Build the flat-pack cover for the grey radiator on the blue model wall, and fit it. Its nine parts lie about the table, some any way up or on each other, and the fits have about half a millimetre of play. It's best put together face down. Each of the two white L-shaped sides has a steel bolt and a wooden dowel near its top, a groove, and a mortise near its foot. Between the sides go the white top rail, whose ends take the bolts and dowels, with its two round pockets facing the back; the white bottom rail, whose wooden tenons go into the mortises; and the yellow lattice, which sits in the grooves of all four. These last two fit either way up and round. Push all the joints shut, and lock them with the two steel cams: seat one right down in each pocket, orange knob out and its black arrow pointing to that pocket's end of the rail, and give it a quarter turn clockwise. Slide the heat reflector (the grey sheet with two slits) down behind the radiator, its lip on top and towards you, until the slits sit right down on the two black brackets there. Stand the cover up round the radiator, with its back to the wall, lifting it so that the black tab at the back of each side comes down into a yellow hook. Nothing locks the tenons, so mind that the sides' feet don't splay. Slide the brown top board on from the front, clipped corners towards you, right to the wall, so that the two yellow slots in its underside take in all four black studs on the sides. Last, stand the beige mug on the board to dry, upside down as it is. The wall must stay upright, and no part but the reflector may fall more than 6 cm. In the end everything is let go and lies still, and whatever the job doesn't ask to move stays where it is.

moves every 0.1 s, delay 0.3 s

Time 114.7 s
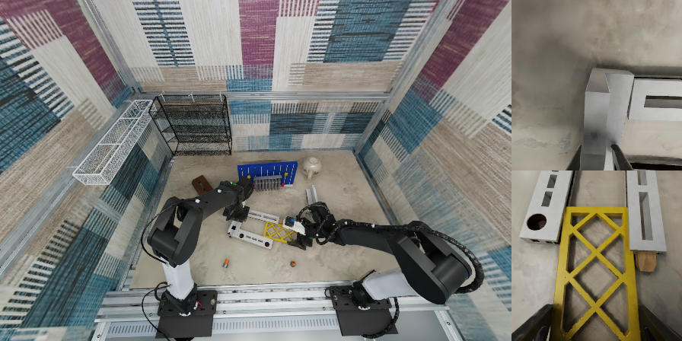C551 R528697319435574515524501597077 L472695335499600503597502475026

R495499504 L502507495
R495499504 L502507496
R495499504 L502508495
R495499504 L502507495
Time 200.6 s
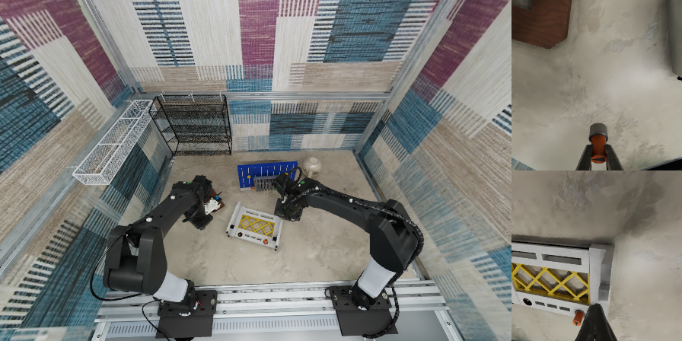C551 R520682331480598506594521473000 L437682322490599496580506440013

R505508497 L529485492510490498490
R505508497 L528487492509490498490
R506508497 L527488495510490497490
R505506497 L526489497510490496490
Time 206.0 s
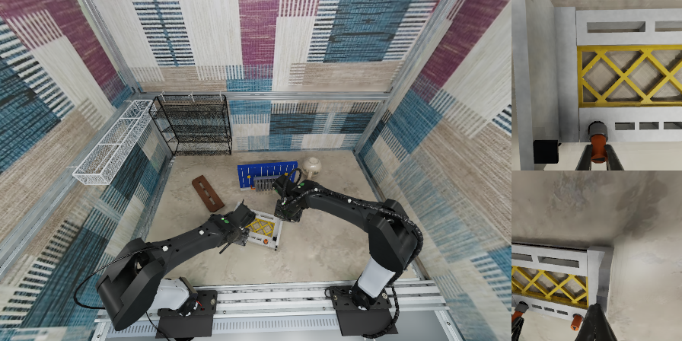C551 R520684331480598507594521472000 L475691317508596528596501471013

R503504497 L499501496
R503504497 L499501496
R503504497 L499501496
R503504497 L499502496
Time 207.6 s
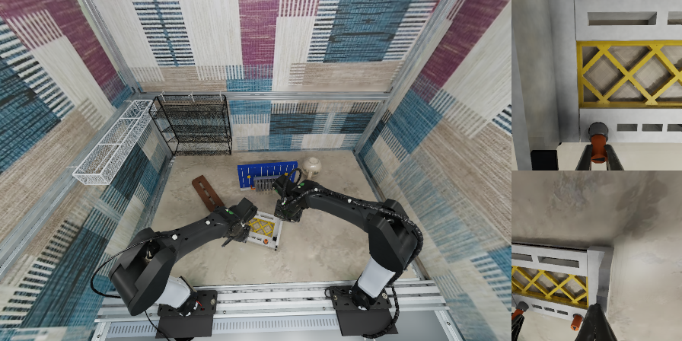C551 R520684331480598507594521472000 L475692317504598517596501471013

R503504497 L500507498486500503490
R503504497 L499507498487500503490
R503504497 L499508498487500503490
R503504497 L499509498487500503490
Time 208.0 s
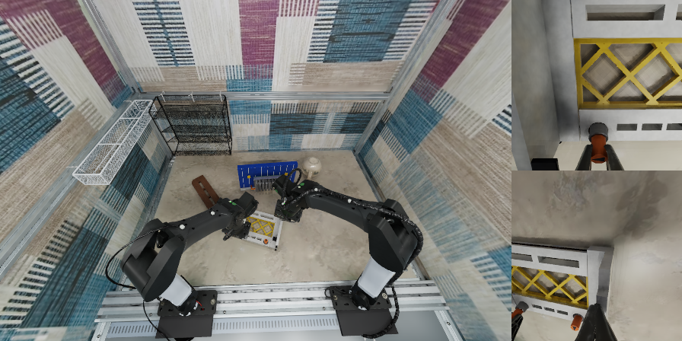C551 R520684331480598507594521472000 L475691318502600506596500471013

R503504497 L499510499487500503490
R503504497 L499512499489501502490
R503504497 L499513499491501502490
R503504497 L499506498494501501490
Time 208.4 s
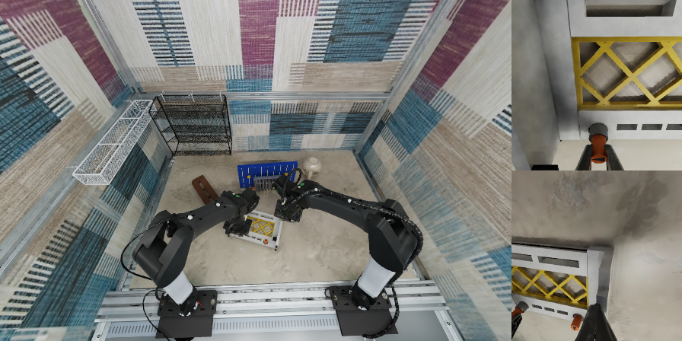C551 R520684331480598507594521472000 L475691318499600496596500471013

R503504497 L499505498496500501490
R503504497 L499503498496500501490
R503504497 L499503498496500501490
R503504497 L499503498496500501490
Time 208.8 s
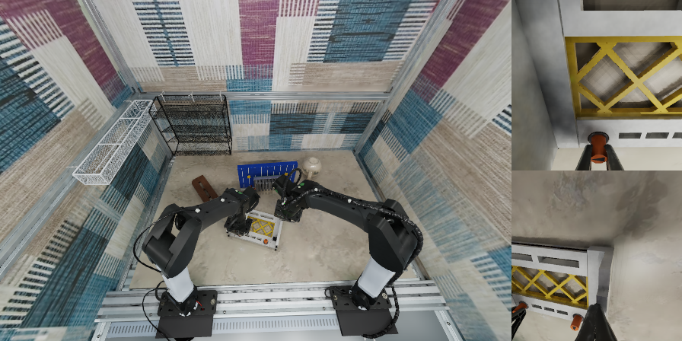C551 R520684331480598507594521472000 L475694318497599490596499471013

R503504497 L499503498
R503504497 L499503498
R503504497 L499503498
R503504497 L499503498
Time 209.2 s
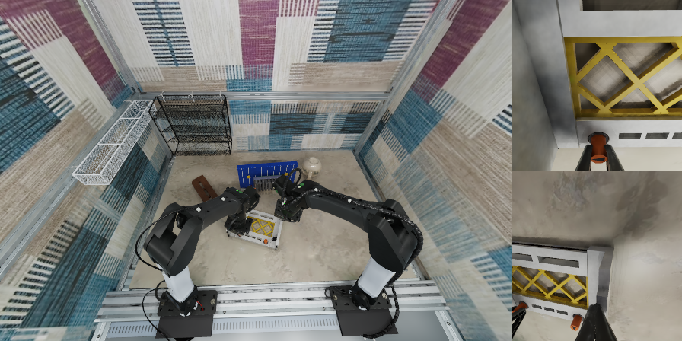C551 R520684331480598507594521472000 L475694318497599488596499471013

R503504497 L499503498
R503504497 L499502498499509500490
R503504497 L500502498500519501490
R503504497 L500502499500528501490
R503504497 L499502499500534501490
R503504497 L499502499500538502490
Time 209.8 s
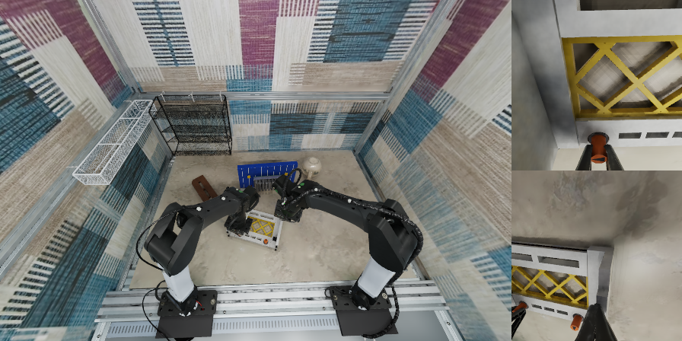C551 R520684331480598507594521472000 L475694318497599487595499468013

R503504497 L499502500500540502490
R503504497 L499502500501541502490
R503504497 L499502500501541502490
R503504497 L499502500501541502490
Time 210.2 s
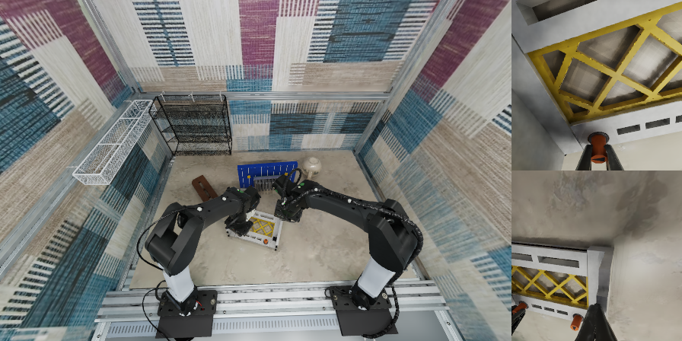C551 R520684331480598507594521472000 L475694318494599489578498438013

R503504497 L499502500501541502490
R503504497 L499502500501541501490
R503504497 L499502500501541501490
R503504497 L499502500501541501490
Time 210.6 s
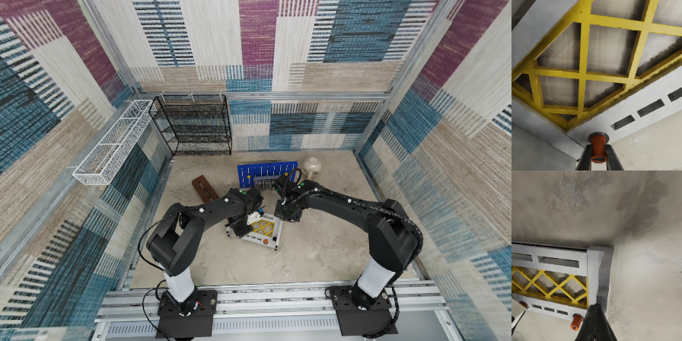C551 R520684331480598507594521472000 L475694319489599492550498413013

R503504497 L499502500502541501490
R503504497 L499502500502541501490
R503504497 L500502500502541500490
R503504497 L500502500501541501490
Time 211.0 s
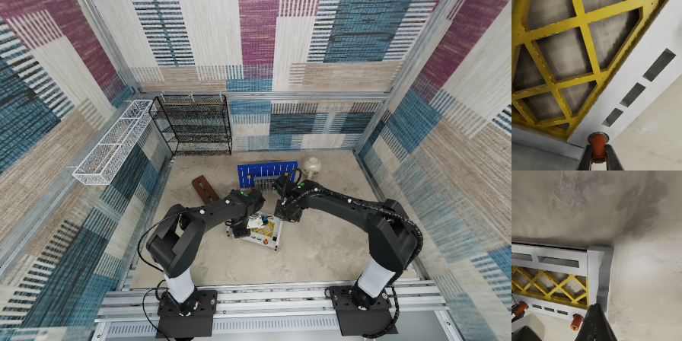C551 R520684331480598507594521472000 L475694319487599496519498402013

R503504497 L500502500501541501490
R503504497 L500502500501534501490
R503504497 L500502500501528500490
R503504497 L500502499501522500490
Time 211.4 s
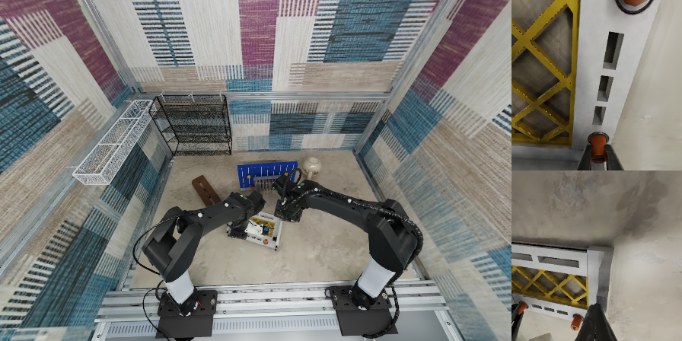C551 R520684331480598507594521472000 L475694319487599501481499402013

R503504497 L500502499502518500490
R503504497 L500502499502512500490
R503504497 L500502499501509501490
R503504497 L500500500500500500490
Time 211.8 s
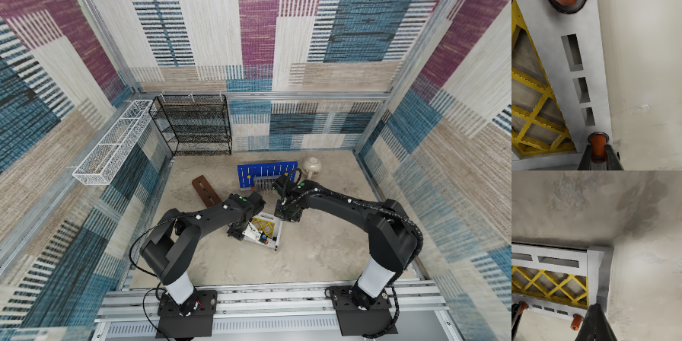C551 R520684331480598507594521472000 L475694319488599504457499410013

R503504497
R503504497
R503504497
R502503498 L501500499500501500514
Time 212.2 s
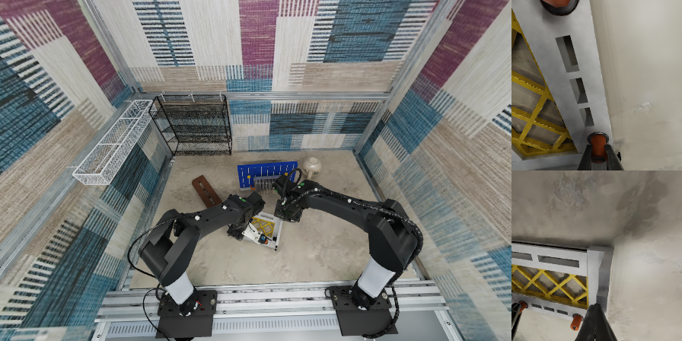C551 R520684331480598506594521472000 L475694320489599505454500411013

R501501499500500500500 L501500499500501500510
R501491499 L500491499500501500508
R501480499 L500482498
R500461493506502499514 L499467498501499500500
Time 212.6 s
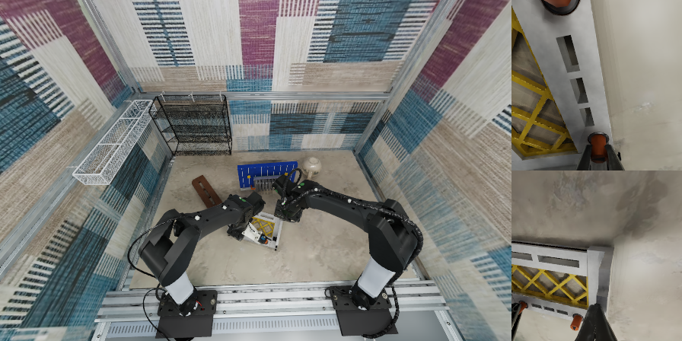C551 R520684331480598506594521472000 L475694320489599505454500411019

R497442488513505498509 L498454499502496499500
R494433483522508498515 L495456498506490496500
R493430481528510497507 L492463497509484494500
R497446484527513495510 L488474495512477492500
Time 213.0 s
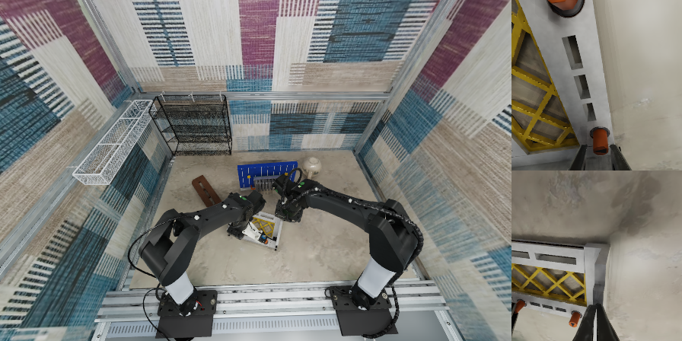C551 R520680329483598507594518471011 L475689320489599506454500411023

R503463489525515492506 L487482494513472490500
R505476492524516490509 L489486498514472489500
R505480492525515490506 L493486504515473488500
R504486490527514489500 L495486508516471485504
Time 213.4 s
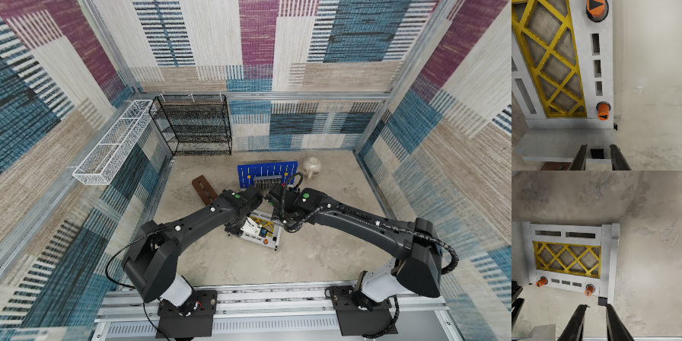C551 R516666320486595528594522473021 L474681320494599512465510407023

R505494489529513488500 L495488508517469483500
R507503491527511486500 L495489508517470483500
R509508494525509486500 L496489510517471483500
R508517494525506484500 L497489512517471481500
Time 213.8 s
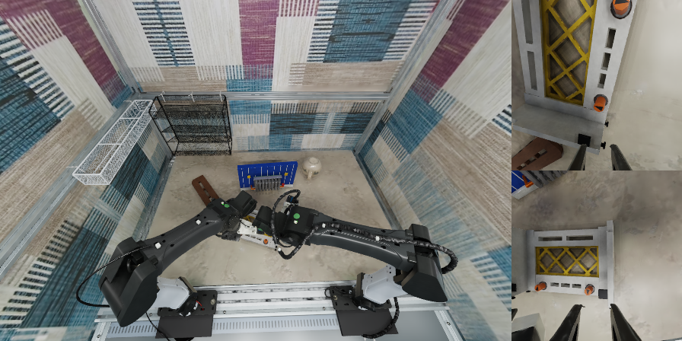C551 R514664314498588547593518469028 L472679317500598522490522403025

R505525491526502482500 L497489512517470480500
R504529490524499482500 L497489512517471478500
R503526492522497484500 L497488513517471477500
R503507500517498491500 L498488514516472476500
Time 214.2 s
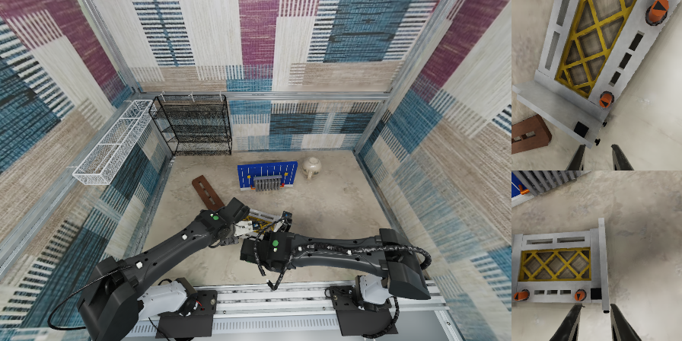C551 R513672308513577563594510468028 L469679317506594534518532407026

R502493505513499496500 L498486515516472476500
R502484508510500499500 L498487515516472474500
R502484507508499498500 L497487515517471473500
R502485506507499497500 L497488514516473473500
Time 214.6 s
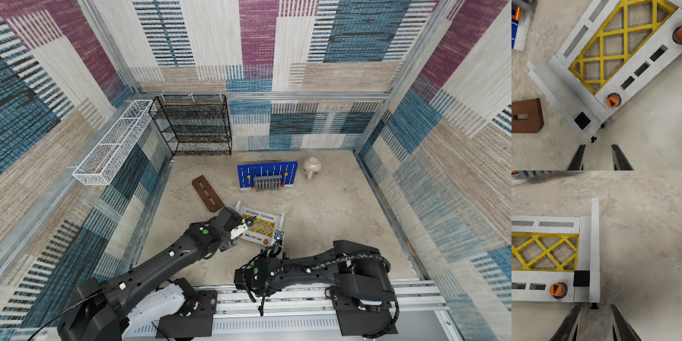C551 R513684303523565573596499471028 L467680316512588545545535418026

R502486506506498497500 L498487516515474474500
R502487505505499498500 L498489516516473470500
R500490503504499499500 L497491516517471466500
R499492502 L496491514517471464500
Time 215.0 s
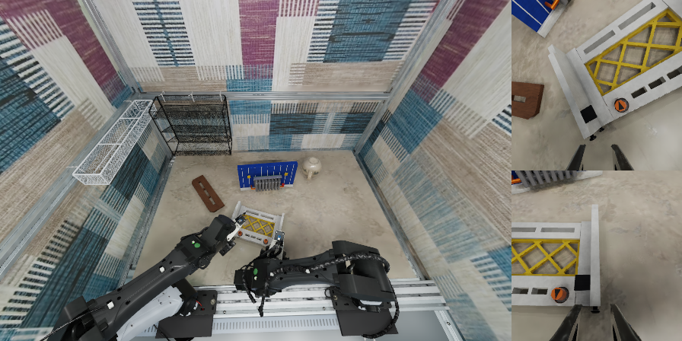C551 R514683304524561575595500470028 L465681316518580557572529437026

R498495501 L498487516517473463500
R498498499 L502481518515480471500
L503478518513486479500
L504476517511491486500
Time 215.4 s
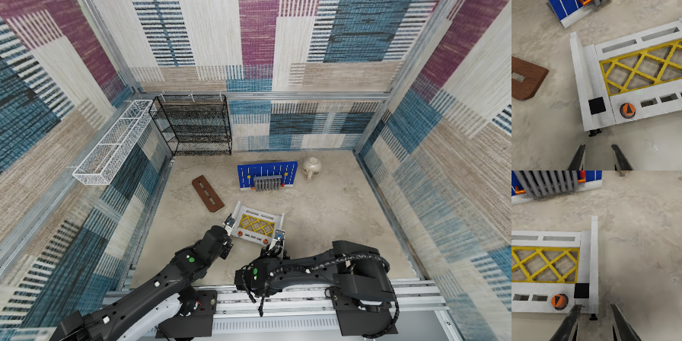C551 R514681305524558578596499471028 L463686315521572566588515455026

L502479514510493490500
L501482512508494493500
L500484510508495494500
L500486509507496495500
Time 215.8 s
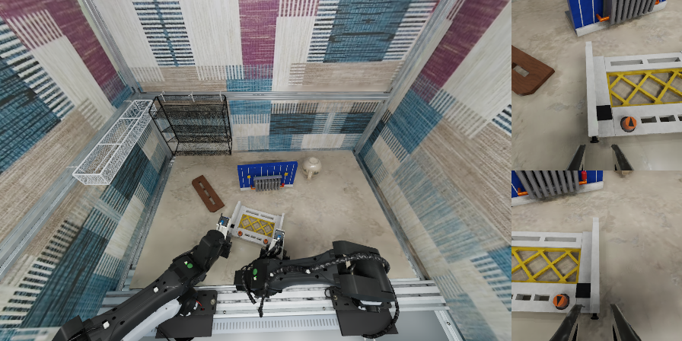C551 R514680305524558578596500471028 L464684317524564572594503466026

L501489506505498497500
L500494504503499499500
L500498501
hold
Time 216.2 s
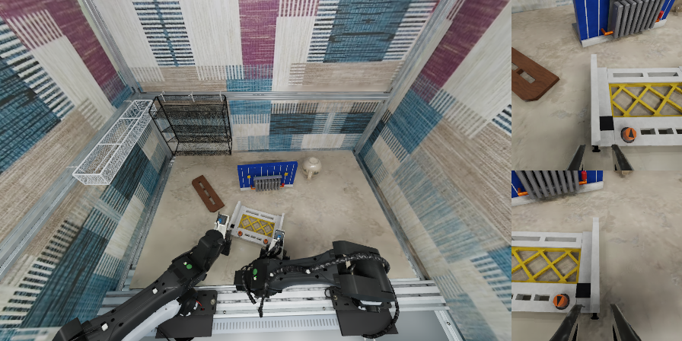C551 R514680305524558578596500471028 L464681319524559577595500470026

hold
hold
hold
R500507501 L500508500
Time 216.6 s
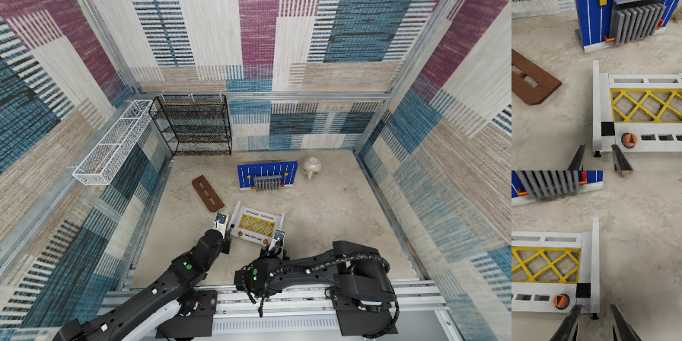C551 R514680305524558578596500471028 L464680320524558578596500471026

R501515501500501500500 L499515501
R501521502 L499522502
R502527502 L500523504
R505530505499501497496 L504516508
R507529509499501496500 L508508512502503498500
R509526511499501496495 L510502515503503497495
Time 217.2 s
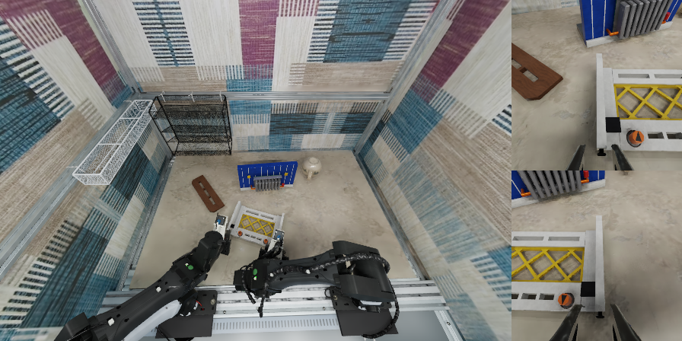C551 R512681305522558578596503471028 L462685320522559578596501472026

R509524513499501495500 L511501516504504497495
R508521510499500495500 L510499512504504497500
R507517506499499494500 L508496508503503497500
R507515504499499494500 L507494504503503498500
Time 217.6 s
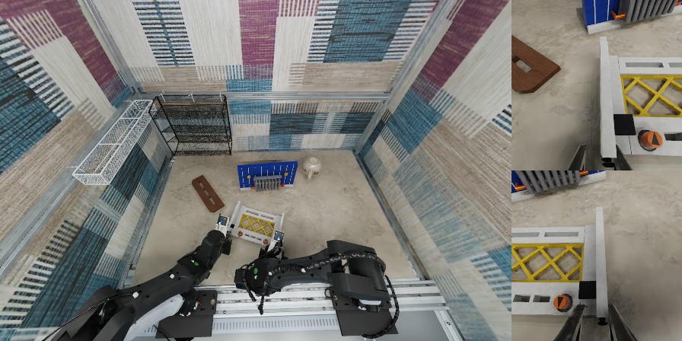C551 R513686306522559578595505470023 L462692322521561576596502472024

R507513503500499495500 L505496502502503499500
R507513503500500495495 L504498501501502499495
R507513503500500495495 L504499500500502500495
R506510503500500495491 L503500500500502500491
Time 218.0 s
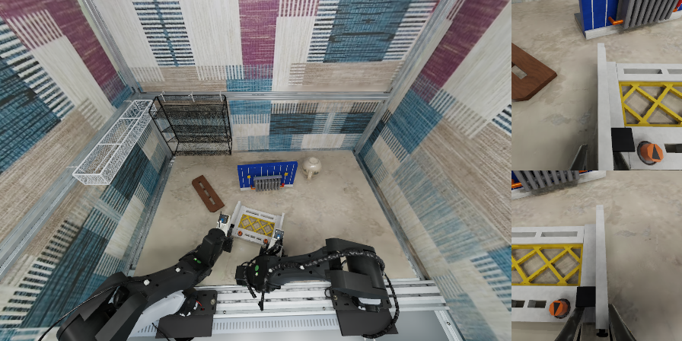C551 R513687308522559578595504470022 L463692324523559578596500472022

R505506502500500497492 L502501499500502500491
R503502501500500498493 L502501499500501500493
R501500500500500499495 L500501500500500500495
R501499500500500499495 L500501500499500500495
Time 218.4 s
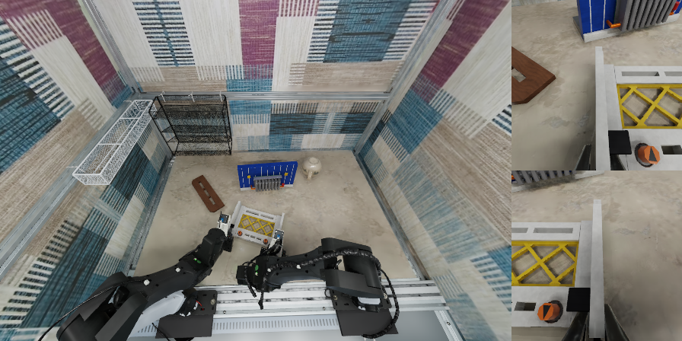C551 R514691308524559577595501470013 L464691325524558578596500470013

R501499500500500499495 L499501500499500501495
R501499500500500499506 L499501499499500501495
R498499501501499500500 L503501498499501500506
R495499502 L506501497499502499500
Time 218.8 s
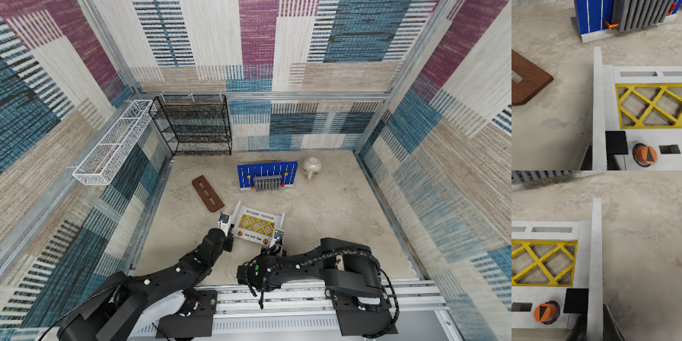C551 R514691308524559577595500470010 L464691325525558578595500470010

R494499502501498501500 L507501497499502499500
R492499503501497502500 L508501497499502498500
R492496504499497503500 L507498498496502499500
R493494504496497504500 L506495499494502500500
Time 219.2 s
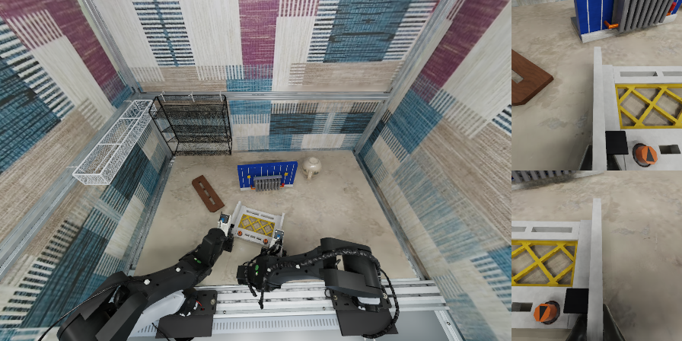C551 R514691308524559577596500470010 L464691325525558578595500470010

R494487506490498506500 L507487502488503502500
R494479507484499509500 L508482503483503503500
R495472509478499511500 L510475506476504504500
R495468511474498512500 L510472506473504505500
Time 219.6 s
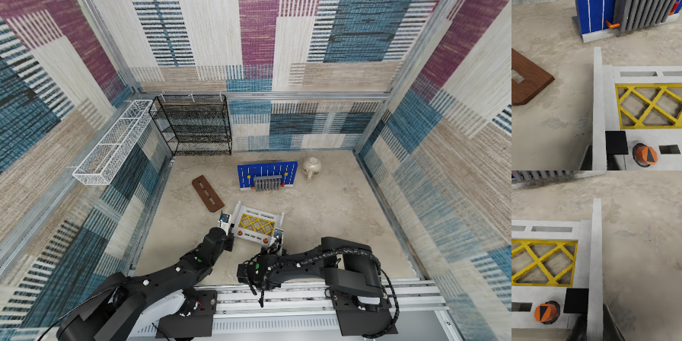C551 R515690310524560576596498472010 L465690325523561576596501471010

R495466513471498513500 L510472508469503506500
R495466515469497513500 L510473507467503506500
R496468515469497513500 L511475507467503506500
R496470515469496514500 L510476505467502505500
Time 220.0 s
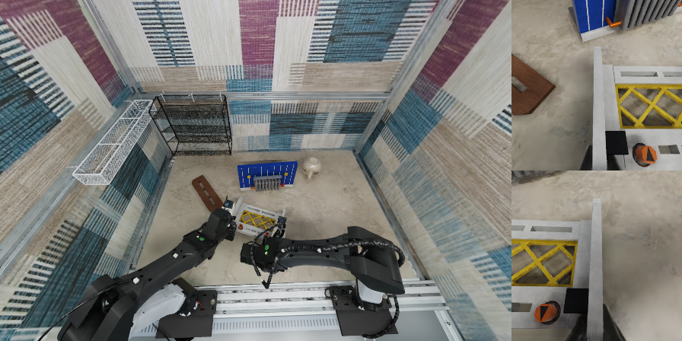C551 R516683314519578560595500469010 L466681331517578560595502470010

R496474512471495513500 L509480501469502504500
R496477509473495513500 L508481498471501503500
R493482504479495512500 L506486492476501502500
R489487500484495511500 L502489488480501502500
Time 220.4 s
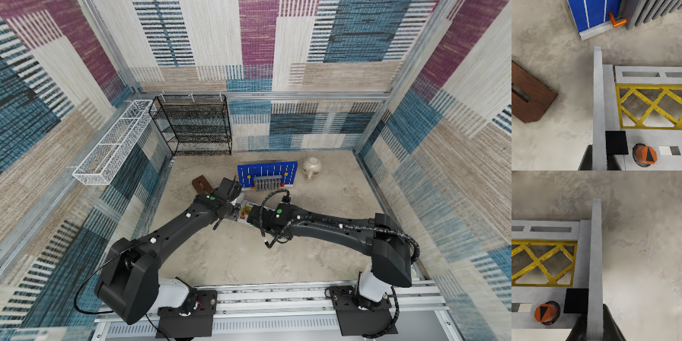C551 R518676322514592538595499468010 L469675339510592539595502470010

R489491495489496508500 L497493485486500502500
R491493492492497506500 L493494486491500503500
R490495492494497506500 L493495486493500502500
R490495492495498506500 L493495486494500502500
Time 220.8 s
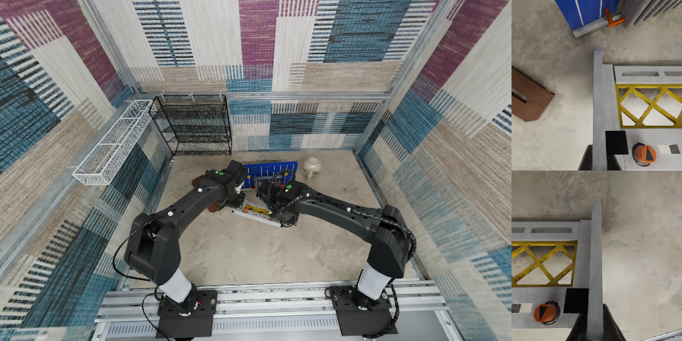C551 R521672326509598520595498467010 L471672343507598521595500469010

R489495492496498506500 L493495487494500502500
R489495491496498506500 L493496487494500502500
R489495492496498506500 L493495487494500502500
R490495492496498506500 L493495487494500502500
R491496493496498505500 L494496488494500501500
R493496495497499504500 L496497490496500501500
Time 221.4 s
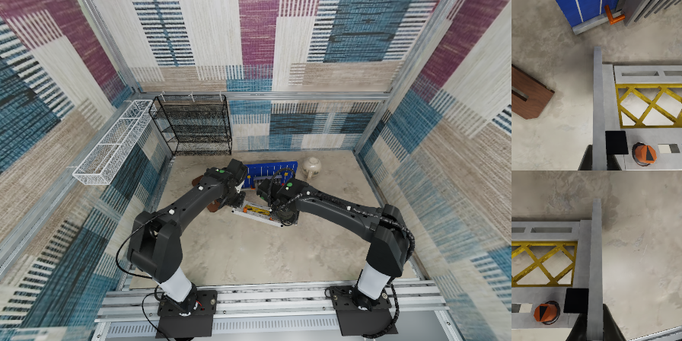C551 R521671326508598518595498468010 L471672343507598519595500469010

R494497497499499503500 L498498492497500500500
R496497499 L500499495
R497498500 L501499496
R497498501 L501499496
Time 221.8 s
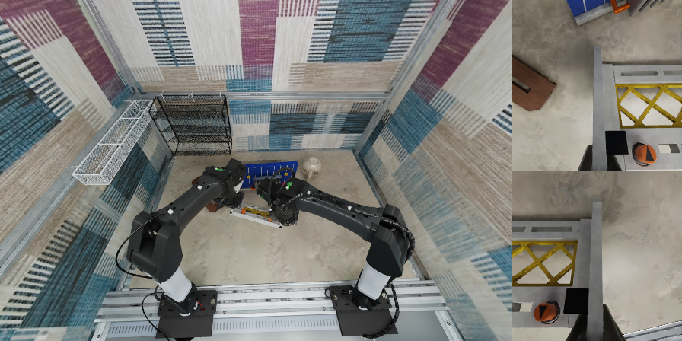C551 R519671324505599514595500469010 L469671341505599515595500470010

R498498501 L501499497
R498498501 L501499497
R499498500 L501499497
R499498500 L501499497
R499498501 L501499498
R499498501 L500499498
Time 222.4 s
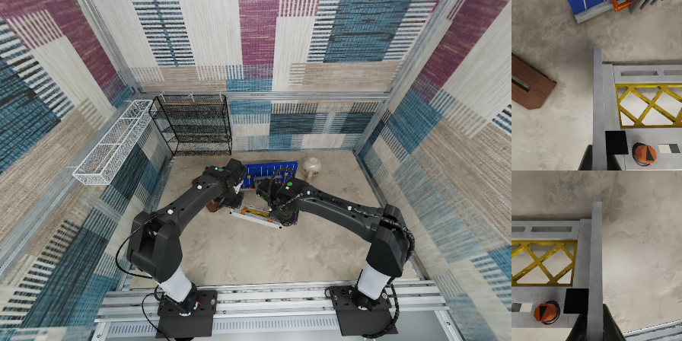C551 R519671324505599514595500470010 L469671340505599515595500470010

R499498501
R499498501
R499499501
R500499502
R500499502
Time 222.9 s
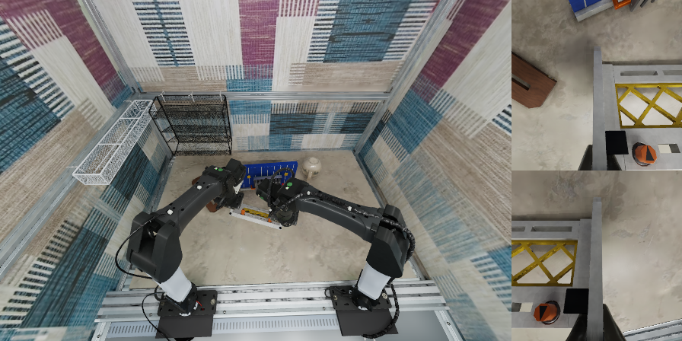C551 R519671324504599514595500470010 L469671340505599514595500470010

R500499503
R500499503
R500499503 L502500500500501500514
R500499503 L501501499500501500514
R500499502 L501501501510501498510
R500499503 L498504505520499497500
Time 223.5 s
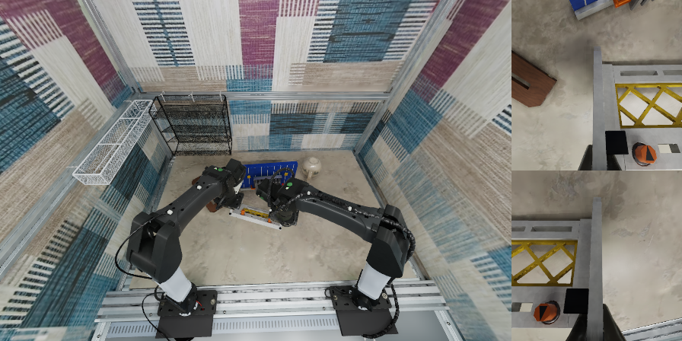C551 R519670323504599513595500470010 L469671339505599513595499470012

R500499502 L498505508527499495500
R500499502 L501501518534498494500
R500499502 L503499527537497493500
R500499502 L504498529539496493500
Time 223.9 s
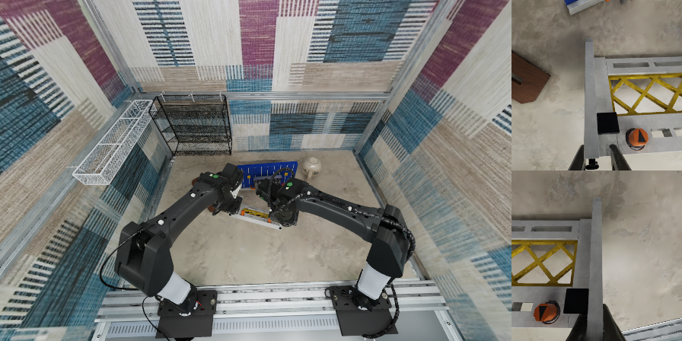C551 R519670323504599513596500470010 L469671333512597521595495468023

R499499502 L504497530539496492500
L504497530539495491500
L504496530539495491500
R498500499 L503494528538495491500
